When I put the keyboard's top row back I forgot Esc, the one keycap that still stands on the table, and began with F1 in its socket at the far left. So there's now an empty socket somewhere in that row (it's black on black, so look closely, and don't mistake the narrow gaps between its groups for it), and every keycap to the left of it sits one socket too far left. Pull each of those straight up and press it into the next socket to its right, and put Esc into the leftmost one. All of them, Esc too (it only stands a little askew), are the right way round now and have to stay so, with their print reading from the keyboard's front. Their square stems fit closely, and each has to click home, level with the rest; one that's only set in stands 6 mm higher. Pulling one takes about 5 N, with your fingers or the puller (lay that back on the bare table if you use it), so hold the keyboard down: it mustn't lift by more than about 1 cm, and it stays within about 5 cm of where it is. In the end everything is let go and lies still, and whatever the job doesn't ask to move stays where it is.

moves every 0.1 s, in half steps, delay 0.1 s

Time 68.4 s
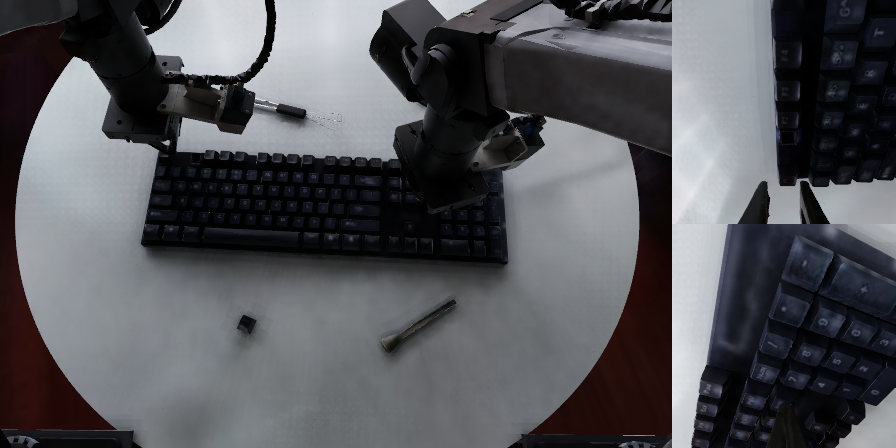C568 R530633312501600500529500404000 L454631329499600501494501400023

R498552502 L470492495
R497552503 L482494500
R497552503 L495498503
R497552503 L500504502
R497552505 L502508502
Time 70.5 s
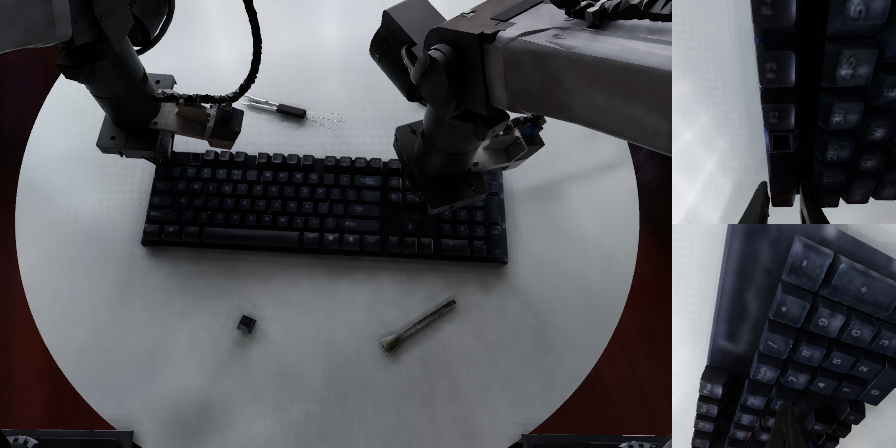C568 R530633312501600500529500404000 L450637328499600500493500400023

R499552504 L503496503
R498552502 L503496503
R497552503 L501496504
R497552503
R497552503
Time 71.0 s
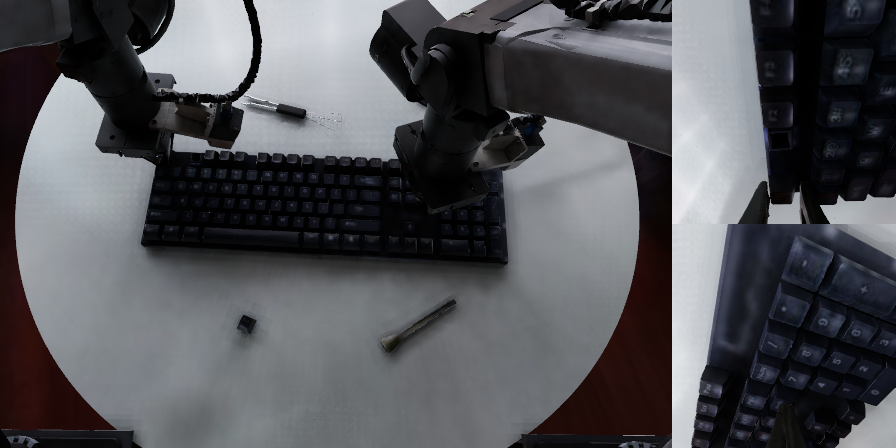C568 R530633312501600500529500404000 L450637328499600500493500400023

R497552503
R497552503
R498552502
R497552503 L500500500500500500477
R497552503 L500500500500500500477
R497552503 L500500502500500500486
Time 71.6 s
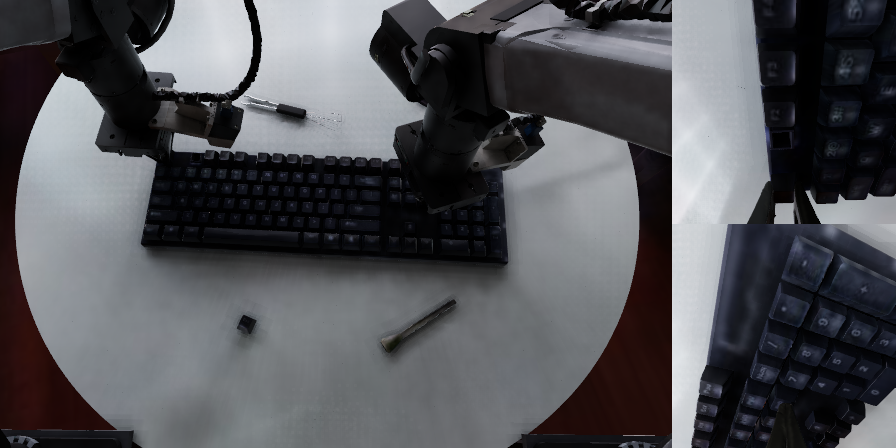C568 R530633312501600500529500404000 L450637328499600500493500400015

R497552503 L500500500500498500486
R498552502 L500500500500500500486
R497552503 L500484500
R498552502 L500468500
R497552503 L500458500
R497552505 L500452500
R497552505 L500464500
R497552503 L499476496
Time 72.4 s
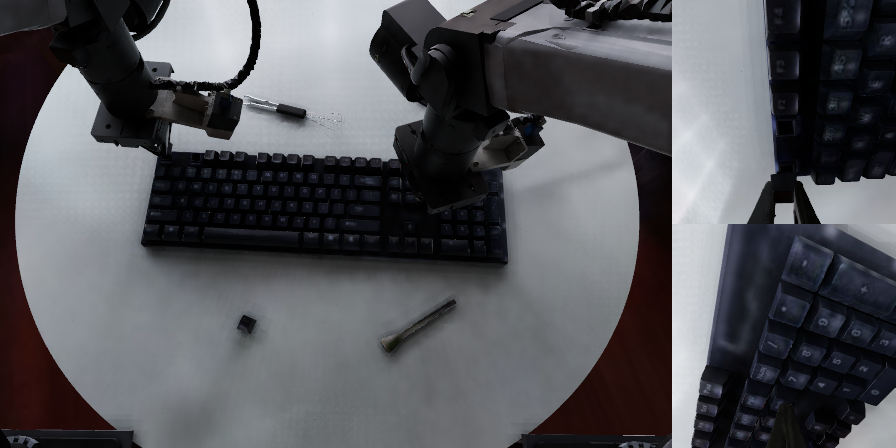C568 R530633312501600500529500404000 L450633329499600500493499400015

R497552503 L511482493
R497552503 L526484496
R498552502 L537486500
R498552502 L539488499
R497552503 L527492500
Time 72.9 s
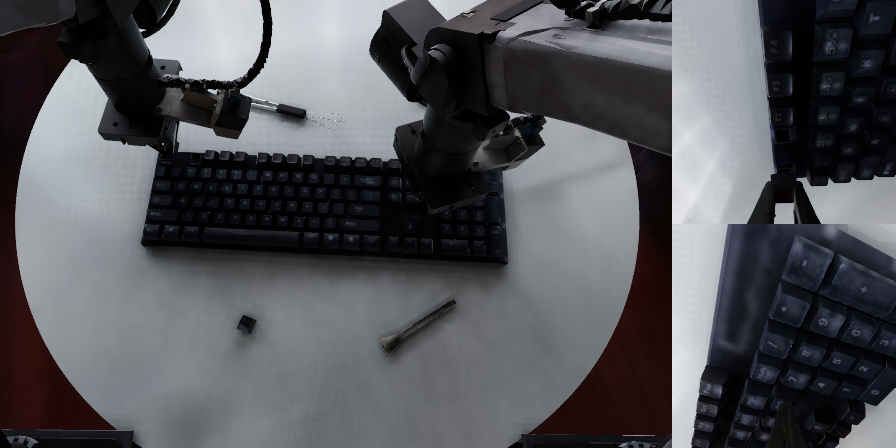C568 R530633312501600500529500404000 L453632328499600499492499400015

R497552503 L518500498
R497552503 L516504496
R497552505 L518506498
R497552503 L520506497
R498552502 L514504499
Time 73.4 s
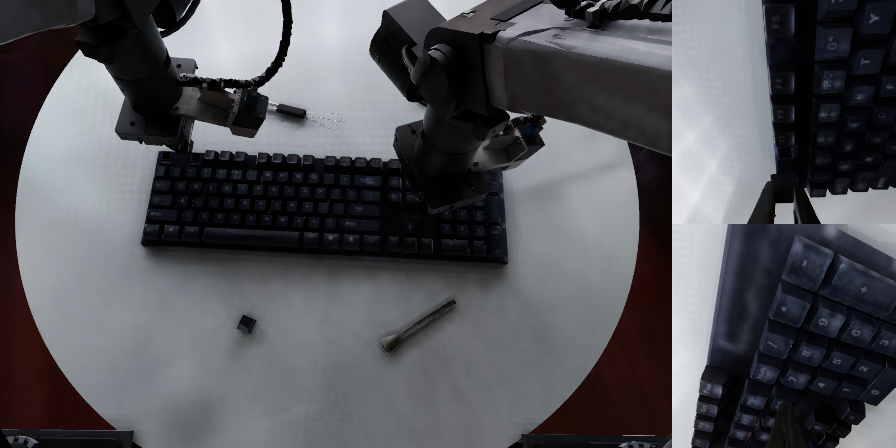C568 R530633312501600500529500404000 L458631328499600500492500400015

R497552505 L508508498
R497552505 L502510500
R497552503 L500512500
R497552503 L500514500
R497552503 L500512500
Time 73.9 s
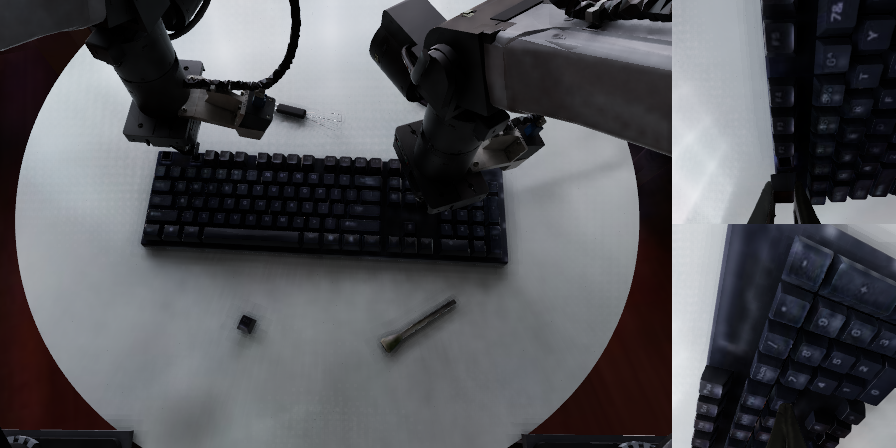C568 R530633312501600500529500404000 L460632328499600500492500400015

R498552502 L500512498
R498552502 L499512496
R497552503 L499512496
R497552503 L499510496
R497552505 L499508496
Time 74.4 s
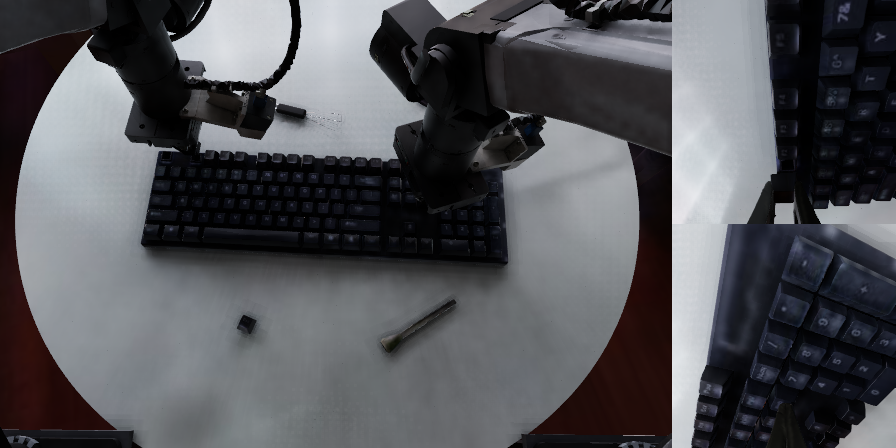C568 R530633312501600500529500404000 L460632328499600501492501400015

R497552505 L500504498
R497552503
R497552503
R498552502
R499552504 L502502498
R498552502 L502502498
R497552503 L501512496496500501490
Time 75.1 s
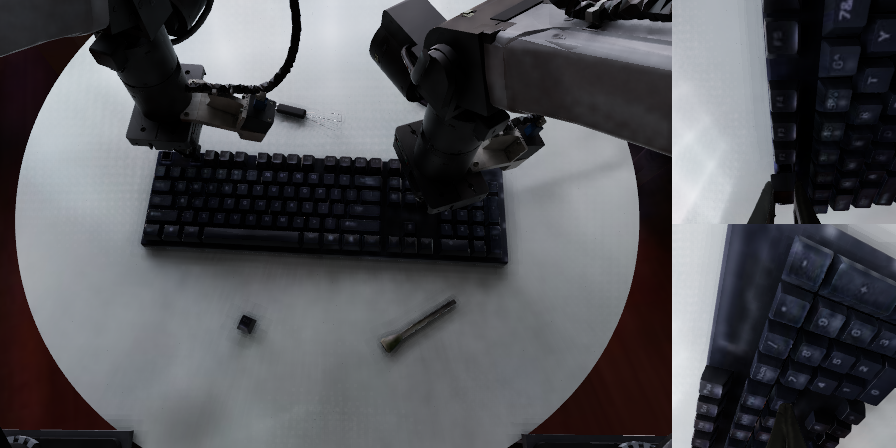C568 R530633312501600500529500404000 L460633328499600500493500400015

R497552503 L499518496494500501490
R497552503 L499520494494500501490
R497552503 L499516496494500501490
R497552503 L497516495
R498552502 L496520493492500502490
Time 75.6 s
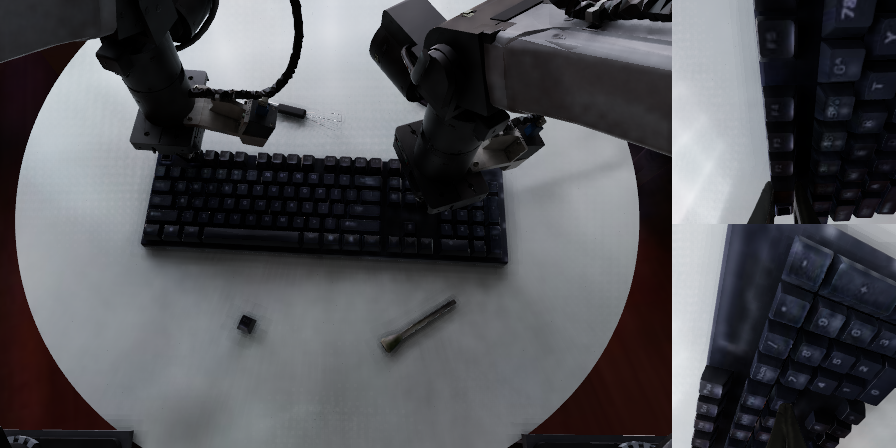C568 R530633312501600500529500404000 L460635327499600498493498400015

R497552503 L496526491491500504490
R497552503 L495530489491500504490
R499552504 L495526489491500504490
R499552504 L495522489490500502490
R497552503 L495522489490500502490
R497552503 L495522489491500504490
R497552503 L495522489490500502490
R497552503 L495520489492500502490
R497552503 L495522489492500502490
R497552503 L495522489492500502490
R498552502 L495522489490500502490
R499552504 L499510494498500500490
R497552503 L500498500508500498490
R497552503 L500500500506500499514
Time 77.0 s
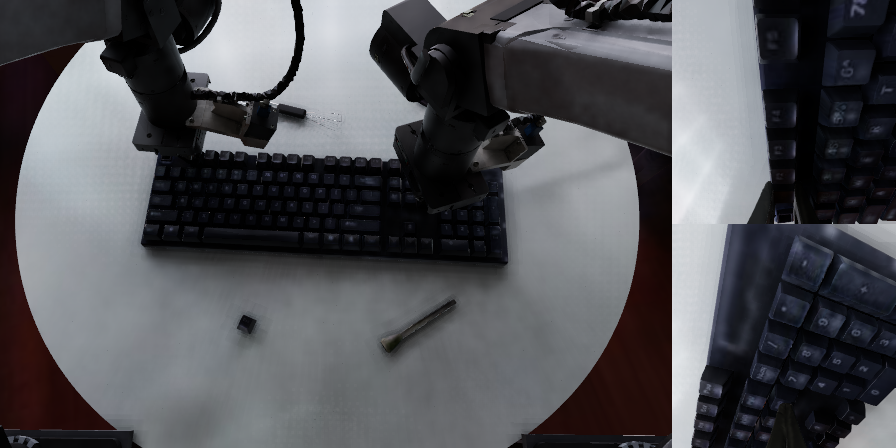C568 R530633312501600500529500404000 L460637328498600498493498400015

R497552503 L498500500506500499508
R498552502 L498500500502500500506
R499552504 L501496504
R497552503 L501494504
R497552503 L499494504
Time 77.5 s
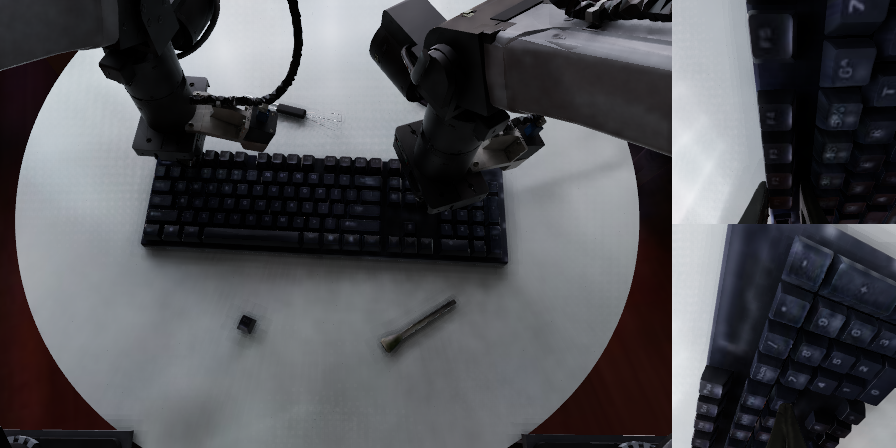C568 R530633312501600500529500404000 L460637327499600499493499400023

R497552503 L501494504
R497552503 L501474504
R498552502 L501456504
R499552504 L508442480502506500500
R497552505 L516432453504510499500
R497552503 L519434440504514499500
R497552503 L521450421500516500500
R497552503 L520470417498514500500
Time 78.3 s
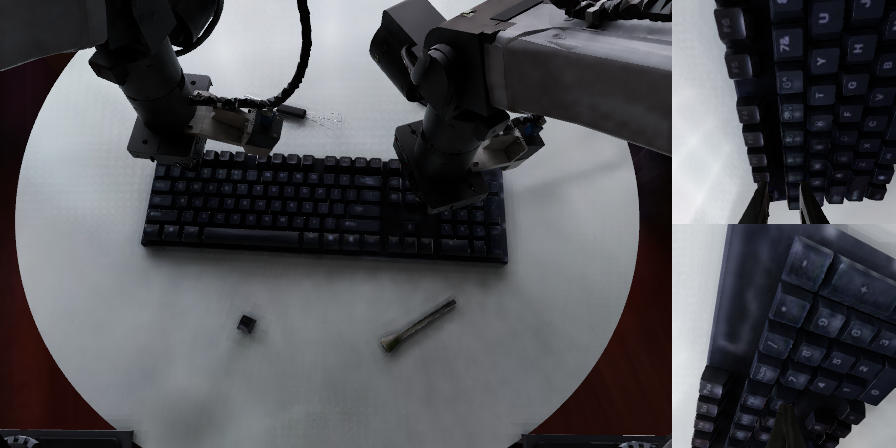C568 R530633312501600500529500404000 L463630322500600501488501401023

R497552505 L521486411497514503500
R497552503 L524488410498514500500
R497552503 L526484416502512500500
R497552503 L527484420503512497500
R499552504 L527484422505510497505
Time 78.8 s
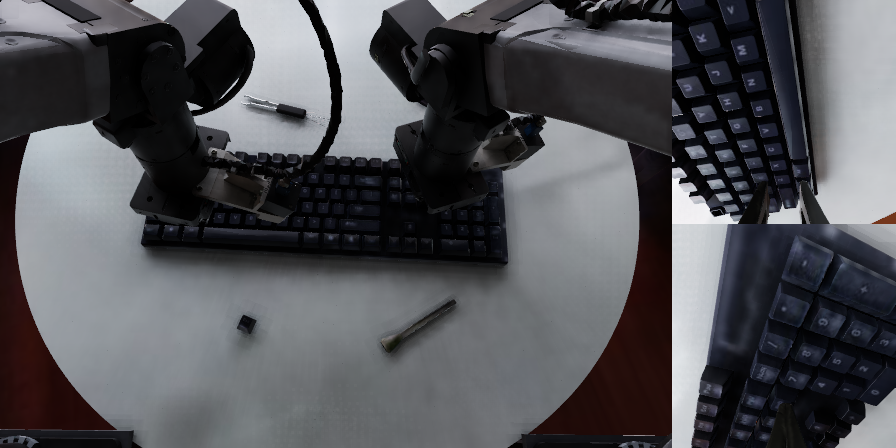C568 R530633312501600500529500404000 L468628303498600498476498403023

R498552502 L529488421505510497505
R497552503 L529490421503510497500
R497552503 L528494426503510497500
R497552503 L524496435503508497500
R497552503 L518498445503506497500
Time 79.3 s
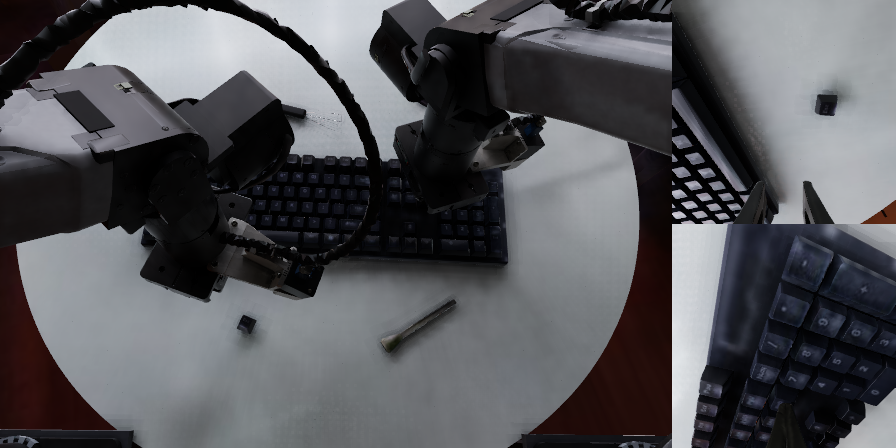C568 R530633312501600500529500404000 L474628286498600499466499406027

R497552505 L516496455
R498552502 L513496466503502497500
R497552503 L508494480
R497552503 L506500488502500498500
R497552503 L504504491502502498500
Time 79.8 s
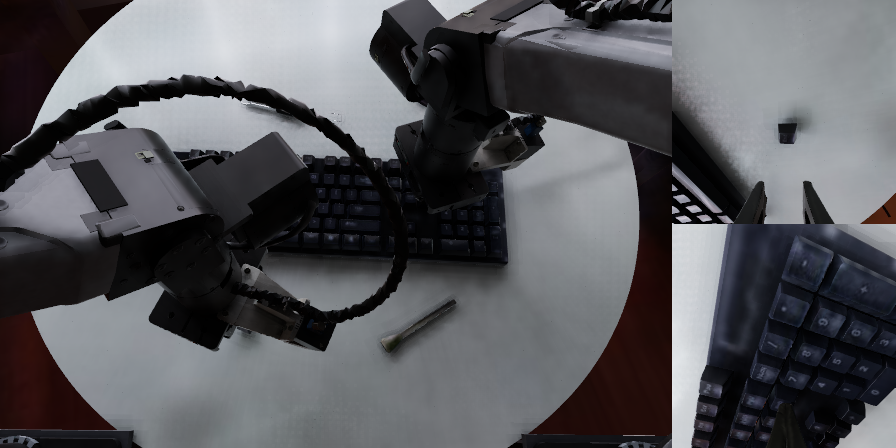C568 R530633312501600500529500404000 L477629277498600500462499408027

R499552504 L504508491502504498500
R499552504 L504510489502506498500
R497552503 L505510493502506498500
R497552503 L506510492502508498500
R497552503 L507508494502506498500
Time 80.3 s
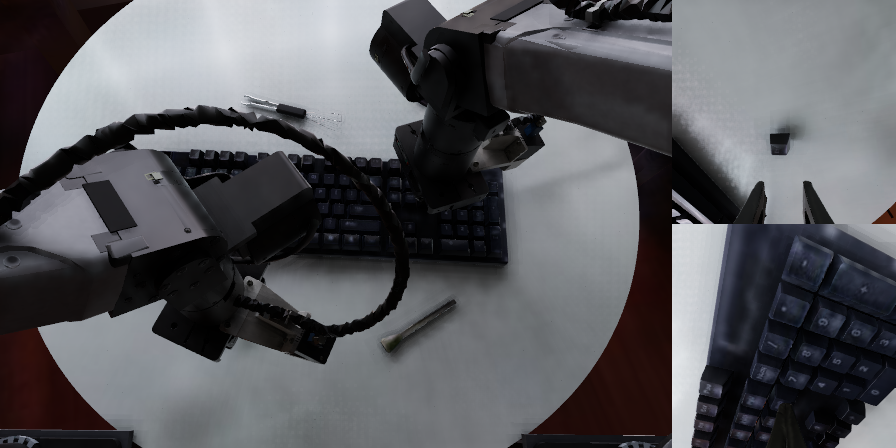C568 R530633312501600500529500404000 L477631275498600500460499408027

R497552503 L505504495502506498500
R497552503
R498552502
R498552502
R497552503
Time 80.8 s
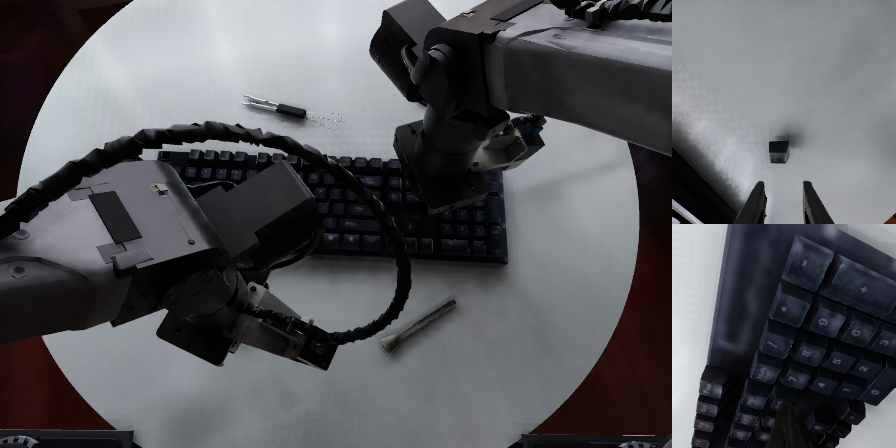C568 R530633312501600500529500404000 L478632275499600501458500409027

R497552503
R497552503
R499552504
R497552503
R497552503 L504508501500494500500
R497552503 L509516502500486500500
